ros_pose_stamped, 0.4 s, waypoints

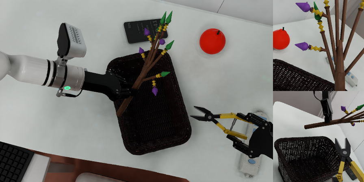R 300 -208 254, 37 79 -49, 88 -12 46, 50. L 336 61 224, 17 -83 -54, -72 -48 51, 15. Camera 145 -1 1005, 24 6 -97, 24 -97 0
right_pose: {position: {x: 0.2999, y: -0.2081, z: 0.2541}, orientation: {x: -0.574, y: -0.646, z: -0.482, w: 0.142}}
right_gripper: {position: 0.0502}
left_pose: {position: {x: 0.3361, y: 0.0611, z: 0.2239}, orientation: {x: 0.820, y: -0.308, z: 0.258, w: 0.407}}
left_gripper: {position: 0.0146}

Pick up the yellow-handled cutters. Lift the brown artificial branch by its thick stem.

right_pose: {position: {x: 0.3056, y: -0.1772, z: 0.2811}, orientation: {x: -0.519, y: -0.679, z: -0.501, w: 0.135}}
right_gripper: {position: 0.0465}
left_pose: {position: {x: 0.3325, y: 0.0453, z: 0.2250}, orientation: {x: 0.736, y: -0.392, z: 0.353, w: 0.424}}
left_gripper: {position: 0.0000}
